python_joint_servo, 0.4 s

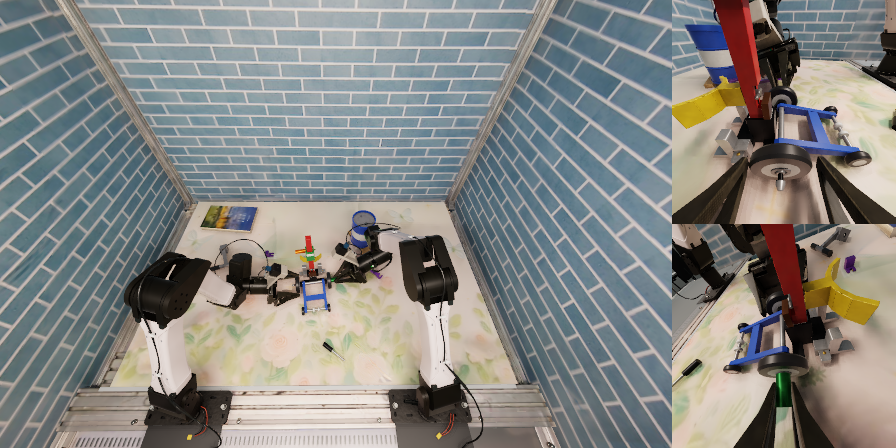R joints 13 131 87 -53 -61 -79, 348 -74 33, -26 84 -48, 94 12 -31, 15. L joints -14 121 40 45 64 32, 325 65 29, 13 -96 -25, -99 -13 1, 69. Camera -53 -58 801, 64 -1 -77, -1 -100 1
right.servo_j([0.226, 2.289, 1.517, -0.933, -1.060, -1.377])
right.gripper.move(0.015)
left.servo_j([-0.247, 2.104, 0.705, 0.778, 1.114, 0.556])
left.gripper.move(0.069)

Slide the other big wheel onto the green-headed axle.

right.gripper.move(0.013)
left.servo_j([-0.248, 2.101, 0.700, 0.799, 1.104, 0.551])
left.gripper.move(0.064)
